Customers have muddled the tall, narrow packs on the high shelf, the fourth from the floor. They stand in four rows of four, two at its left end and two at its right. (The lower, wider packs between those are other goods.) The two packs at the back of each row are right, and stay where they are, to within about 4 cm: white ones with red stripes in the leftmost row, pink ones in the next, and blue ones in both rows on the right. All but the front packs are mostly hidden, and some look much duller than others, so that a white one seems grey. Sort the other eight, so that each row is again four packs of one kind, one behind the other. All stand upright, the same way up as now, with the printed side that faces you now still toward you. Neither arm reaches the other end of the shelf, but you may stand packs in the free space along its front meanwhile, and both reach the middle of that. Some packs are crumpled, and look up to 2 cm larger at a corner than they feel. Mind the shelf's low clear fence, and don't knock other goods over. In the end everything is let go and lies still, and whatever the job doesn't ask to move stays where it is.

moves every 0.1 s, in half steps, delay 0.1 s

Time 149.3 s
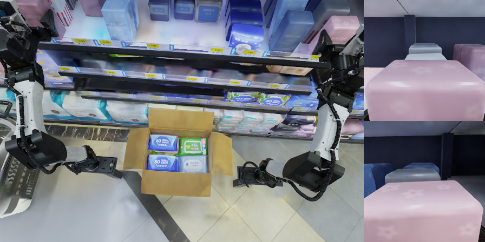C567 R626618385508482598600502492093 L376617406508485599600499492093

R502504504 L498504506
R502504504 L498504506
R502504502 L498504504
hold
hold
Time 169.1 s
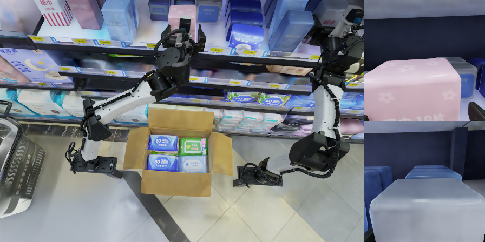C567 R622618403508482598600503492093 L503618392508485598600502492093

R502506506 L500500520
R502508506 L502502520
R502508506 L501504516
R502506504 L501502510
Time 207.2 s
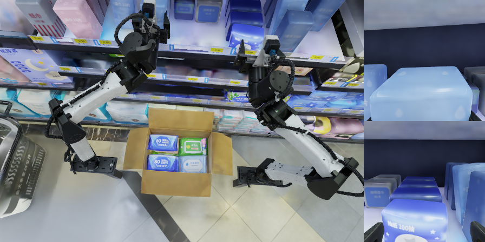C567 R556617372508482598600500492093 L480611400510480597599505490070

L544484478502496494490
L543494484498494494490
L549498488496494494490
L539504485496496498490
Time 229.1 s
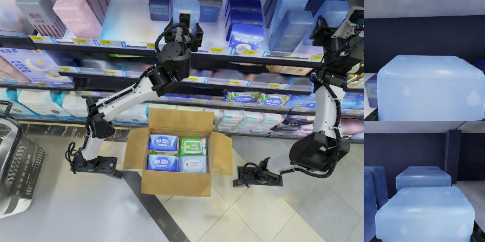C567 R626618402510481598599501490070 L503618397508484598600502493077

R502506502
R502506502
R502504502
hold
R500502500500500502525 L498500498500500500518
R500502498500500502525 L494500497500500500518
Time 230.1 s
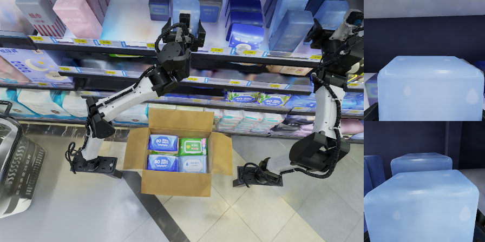C567 R626623403511490599599504490093 L503618397508484598600502493093

R494460450515500493500 L494500497
R490454431517500491500 L496500496
R489444413519500490500 L489496487
R494440402521502488500 L482488475
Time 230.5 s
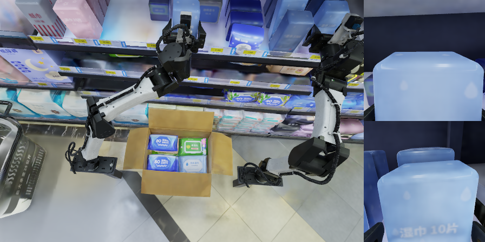C567 R624624398510491599599506491093 L503619398508485599600503493093

R490448399519502490500 L479482464
R482460401517500491500 L476470454
R480466421515500491500 L476462456503498494500
R470470428513500491500 L474464456502496494500
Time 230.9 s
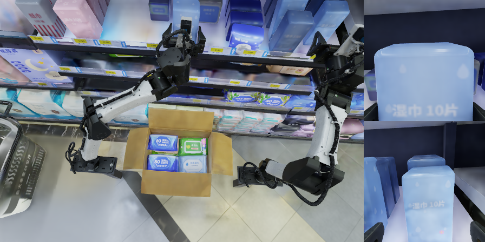C567 R622620383510488599599505490093 L503621394510486598599504491093

R462472429513500491500 L472472456502496496500
R463478435511500493500 L475480460
R446474452513502491500 L476480456500494498500
R430472474513502491500 L476476454500494496500
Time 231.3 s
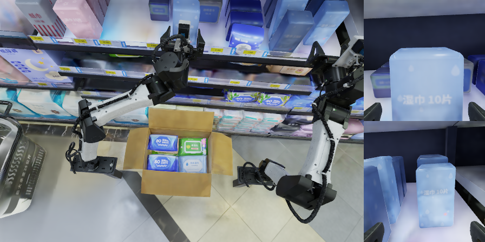C567 R617620373510488599599505491093 L502619389511485598599503490093

R425480490511504491500 L474480452500494496500
R433482493511510491500 L457482463500494498500
R443478495511518491500 L438480475502494498500
R442476497513520491500 L427480486502492496500
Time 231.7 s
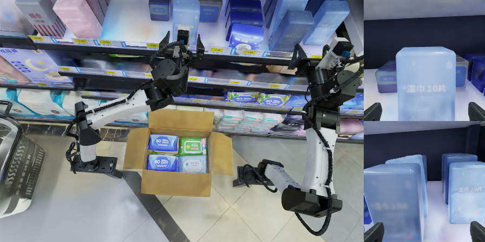C567 R599620371501489599600505499093 L501619382511485598599504489093

R469470494515522491500 L435476489502494494500
R473468494515524491500 L431478494502494494500
R467468495517522493500 L422486500500494496500
R446468496517518493500 L410492507
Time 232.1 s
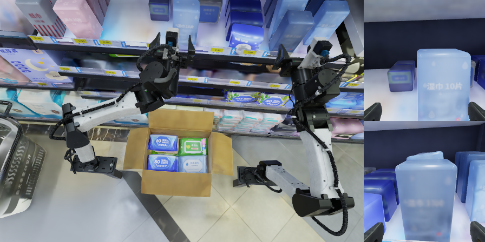C567 R589621371502490599600504499093 L494617379511484598599503490093

R464468499518518495500 L424486508
R468466505518522497500 L426484504
R462458505520522498500 L430492504
R442452503522518500500 L426500504
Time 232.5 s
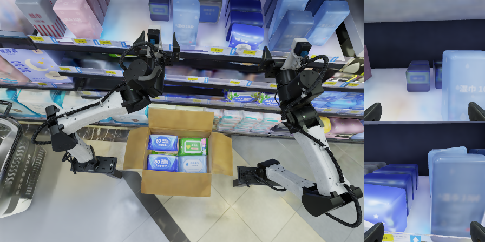C567 R575623372501492600600500499093 L481616380507484599600501493093

R464444499524518502500 L440498505
R470434496527520506500 L442498503
R465424495529520508500 L440504505498504504500
R445422494529516510500 L432512508497504506500
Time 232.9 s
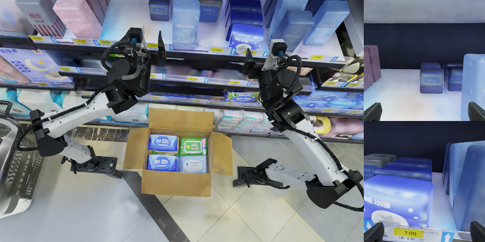C567 R563626373502494600600495498093 L470615381506483598600499494093

R464430497527516510500 L444508507498504504500
R466434497525516512500 L444504503498504504500
R462434497525516512500 L444508505498506504500
R442432497525514514500 L434514507497504506500
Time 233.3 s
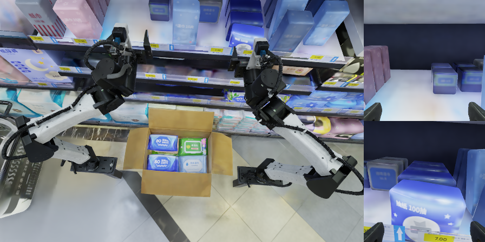C567 R551625374502492600600493497093 L459615381506483598600499494093

R458440497523514512500 L448510504496504504500
R460444497521514514500 L454508502496506504500
R458444497519514514500 L458512503494506504500
R442440497519512516500 L448518508495504506500
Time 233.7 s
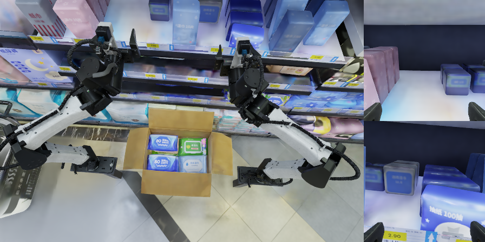C567 R539624374503489599600492497093 L449614382506482598600499494093

R456448498517512515500 L460516505494504504500
R456456500517512513500 L480514502494506504500
R454456500515512515500 L498514500494506504500
R438454499515510515500 L504518504494504504500
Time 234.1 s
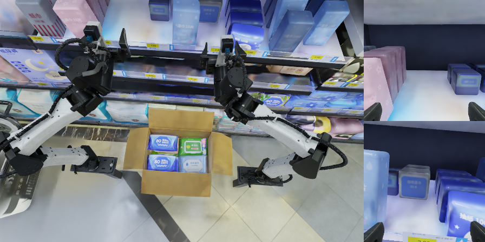C567 R527622375503488599600492496093 L442614382506482598600499494093

R450458498513510515500 L502516504494502504500
R452464498513510513500 L500514504496502504500
R448466500513510513500 L498512504
R440464501513508515500 L498510504
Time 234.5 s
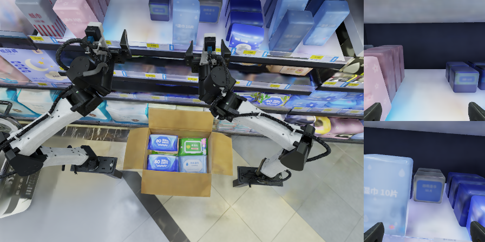C567 R515621376504486599600493495093 L443616382508483598600500492093

R448470500511508513500 L498504500
R460474499509508511500
R472474498509510511500
R476472498509508513500
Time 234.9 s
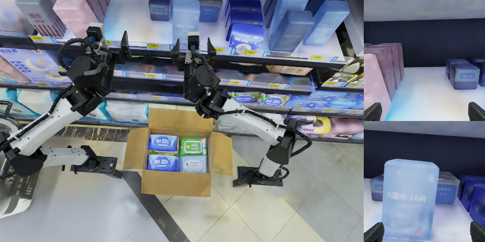C567 R505620376504485599600493495093 L443617383508485598600502492093

R478478498509508511500
R482482499507506511500
R486484499507506511500
R488484499507506511500
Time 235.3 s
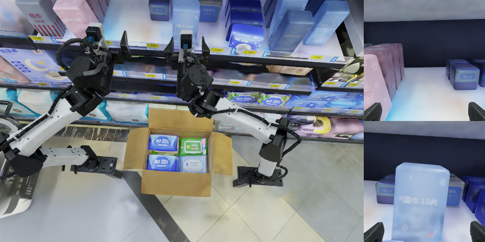C567 R500619376505484599600495494093 L443616382508485598600501492093

R486484499507506509500
R484486499507506507500
R486488499507506507500
R494490498507506507500
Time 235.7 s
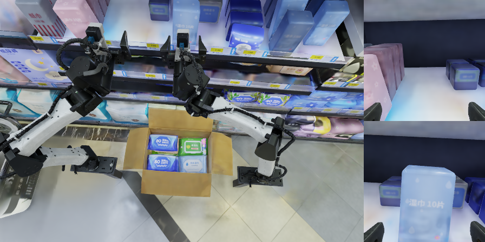C567 R498618377506484598600496494093 L443617382508485598600501492093

R500490496505506508500
R502488496507506509500
R502486496507504509500
R502486498507504509500
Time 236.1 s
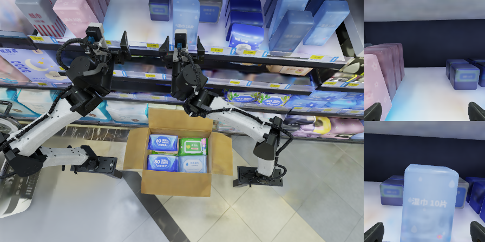C567 R497619377506484598600495493093 L443617382508485598600501492093

R504488498507504509500
R504488498505502510500
R506488498505502510500
R504490498503500508500
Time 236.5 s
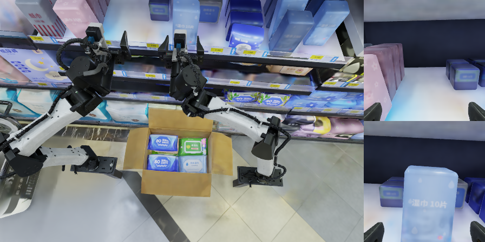C567 R496618377508483598600496491093 L443617382508485598600501492093

R502494498
hold
hold
hold
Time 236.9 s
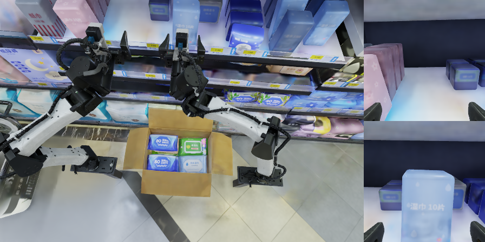C567 R497617376509481598600499491093 L443617382508485598600501492093

R501504516
R504508530
R504508548
R503510560
R502510552
R499510536500496494500
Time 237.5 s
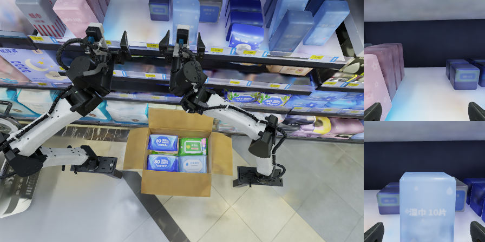C567 R498616381511481598599502489093 L443617382508485598600501492093

R491508517500494494500
R489506511500494494500
R491506511500494494500
R493506511500494494500
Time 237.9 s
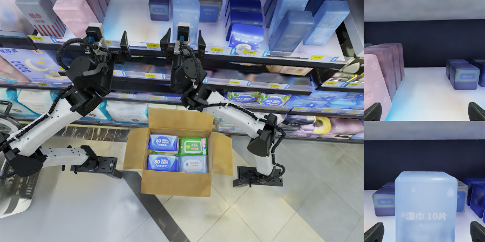C567 R498617383511481598599501489093 L443617382508485598600501492093

R495506510500496496500
R499506510
R501504518
R502504526
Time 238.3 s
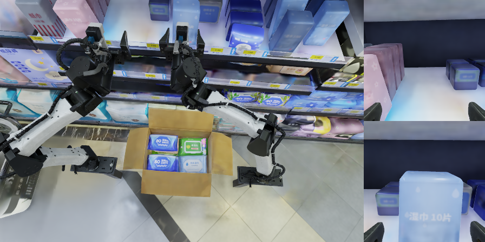C567 R497617384508481598600500492093 L443617382508485598600501492093

R503502536
R503502536
R503500532
R502500524
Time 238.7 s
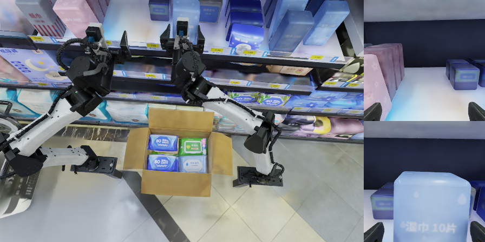C567 R497618388509481598600499491093 L443616382508485598600501492093

R500498520
R501498518
R501498518
R503500518
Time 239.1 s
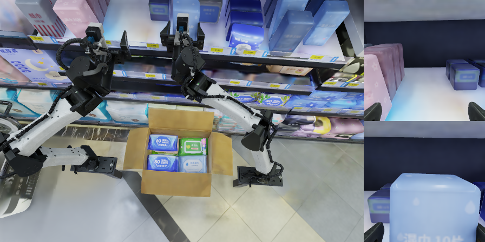C567 R498618393508481598600499492093 L443616382508484598600501492093

R503500516
R503500510
R502500506
hold
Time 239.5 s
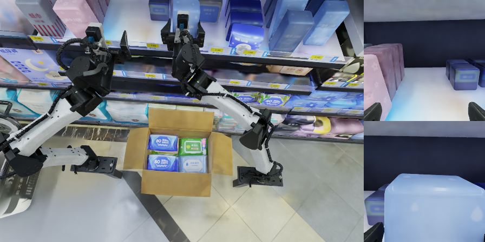C567 R498618395508481598600498492093 L443616382508484598600501492093

hold
hold
R504496500
R504496500
R504498500
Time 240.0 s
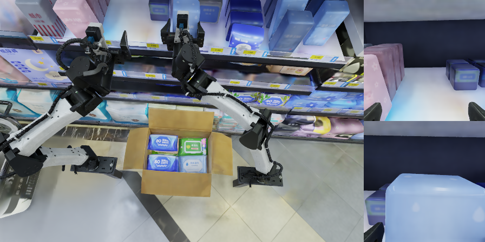C567 R498618395507482598600498492093 L443616382508484598600501492093

hold
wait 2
R502498498500500500493
R502498498500500500493
R502496496500500500486
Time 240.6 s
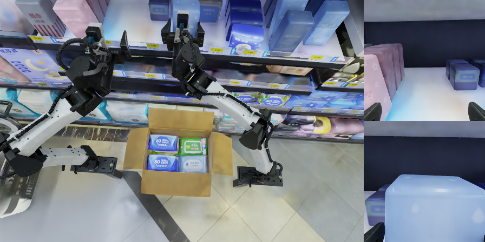C567 R498618395507481598600499492091 L443616382508484598600501492093

R502496496500500500486
R509480493502500500486
R517462493504500500486
R529424484510500499486
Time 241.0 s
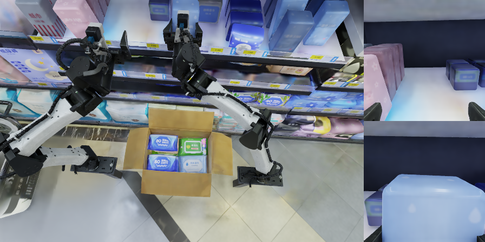C567 R498618395508481598600499492079 L443616382508484598600501492093

R540386473518500501486
R545364464524500502493
R547358458526498502493
R543390456522496500493
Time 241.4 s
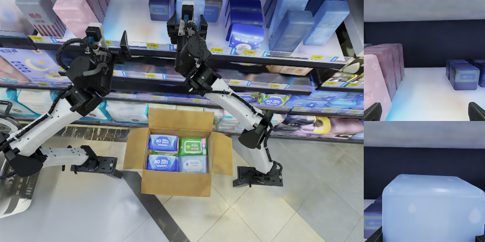C567 R501610395509479597600499490076 L443616382508484598600501492093

R539428457516496495490
R536456453509494493490
R553444435512494499490
R575414414519494510490
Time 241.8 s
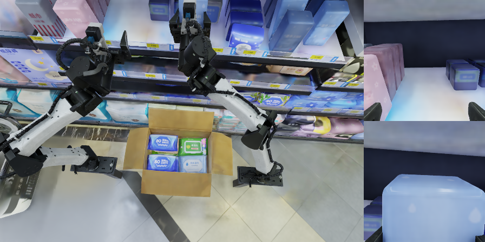C567 R503608393508478597599491490076 L443616382508484598600501492093

R575390414524494520490
R568384424526494524490
R566398422524494522490
R569424412519494516490
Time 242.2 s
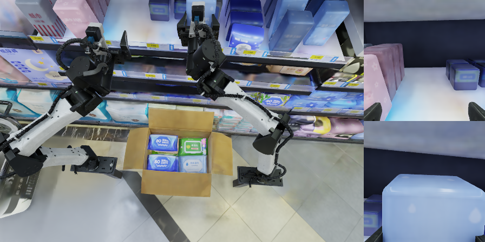C567 R509605389509477597599491489076 L443616382508484598600501492093

R576438397517494513490
R587434387519494514490
R577424405520496518490
R587426407520498520490
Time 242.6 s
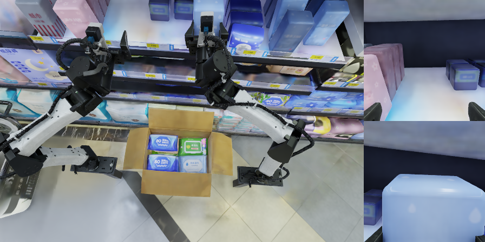C567 R516606380506477597599489491076 L443616382508484598600501492093

R580436419518500521490
R592454426515500515490
R605452437515500515490
R612450445515500515490
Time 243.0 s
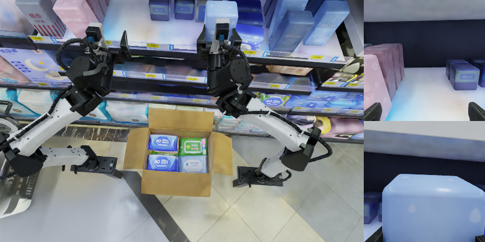C567 R524605373507475597599492491076 L443616382508484598600501492093

R618446450515498517490
R621448456515496515490
R615458460513494513490
R579466465511490509490
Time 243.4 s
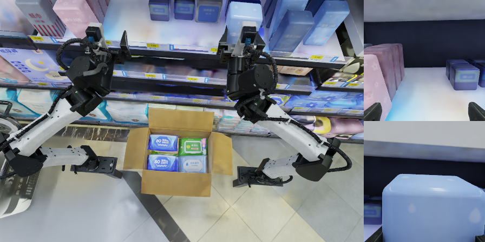C567 R541602369512473596599495486076 L443616382508484598600501492093

R569474466511488507490
R570480468510486503490
R584486469508488501490
R568476468510490505490
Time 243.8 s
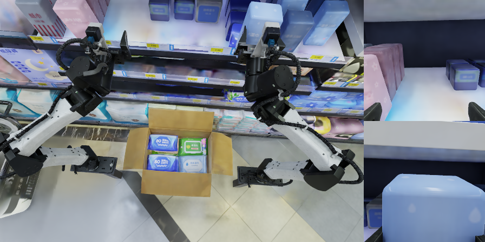C567 R553602369513473596599496485076 L443616382508484598600501492093

R567470462513488507490
R569474462513486507490
R583482465510488505490
R565478463510488505490
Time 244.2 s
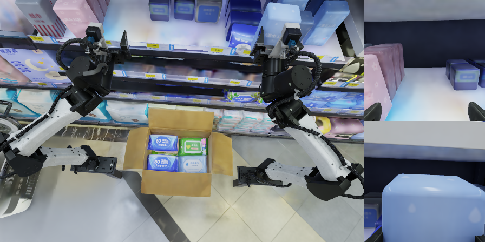C567 R566602368514474595599496484076 L443616382508484598600501492093

R559472459513486507490
R559474463512484505490
R573480464512486505490
R555478463512488505490
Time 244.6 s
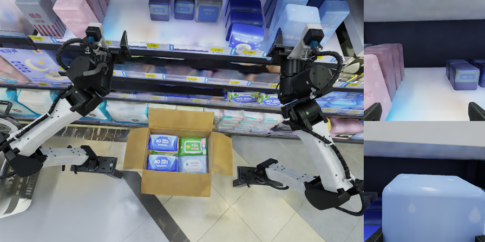C567 R579603368515475596599497483076 L443616382508484598600501492093

R545472458514484505490
R547468458516484505490
R565468459516486503490
R547466456518488505490
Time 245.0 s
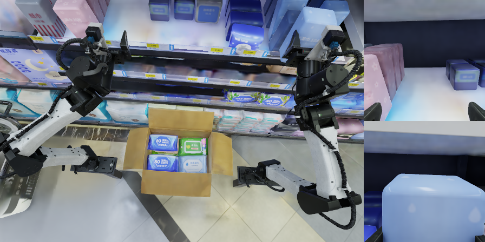C567 R589604368516477596599498483076 L443616382508484598600501492093

R534462455520482502490
R534460455520480500490
R551460456522484498490
R556456467522486498490
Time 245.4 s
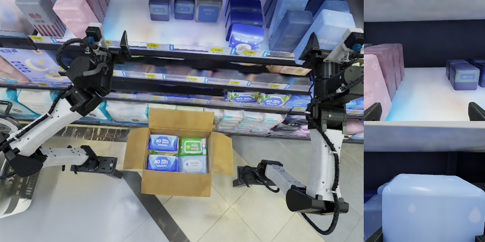C567 R606606367518479596598501481076 L443616382508484598600501492093

R539456485522482496490
R509450491523480492490
R501442510525482490490
R500428520529484488490
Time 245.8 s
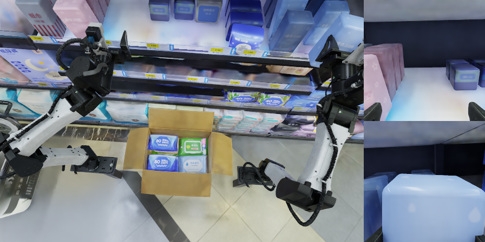C567 R619609368520483597598506481076 L443616382508484598600501492093

R513426533527488488490
R519432541527494488490
R516436543527496488490
R500436522527496486490
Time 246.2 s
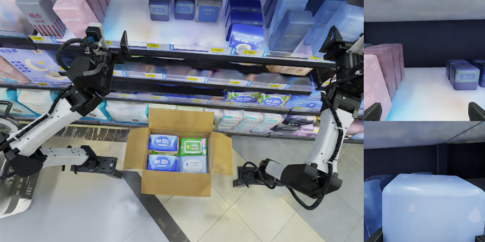C567 R624609379514481597599506486076 L443616382508484598600501492093

R491460513519496488490
R480472502515498489490
R475458486519498486490
R477468484517498485490
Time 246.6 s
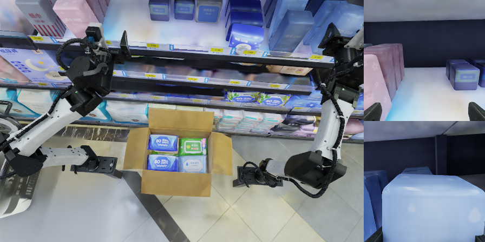C567 R628613386514485598599507487076 L443616382508484598600501492093

R475482486513498487490
R475488488513498485490
R475480486515498485490
R475482484513498485490
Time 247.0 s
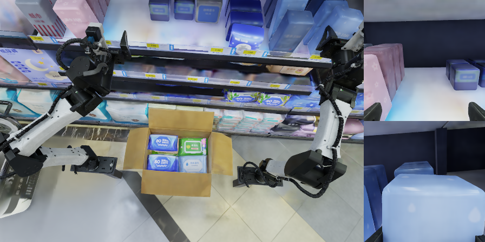C567 R628617387514486598599508487076 L443616382508484598600501492093

R475482484511498487490
R475486484509498489490
R475492484507498489490
R475498486505498490490
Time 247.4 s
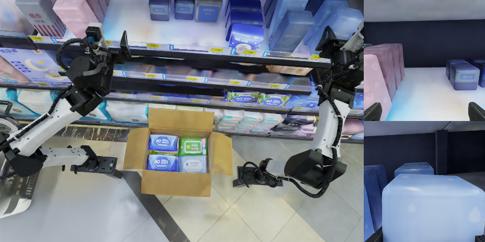C567 R628617388514484598599506487076 L443616382508484598600501492093

R475504486503498492490
R477506488501498492490
R477506488502498494490
R479506490
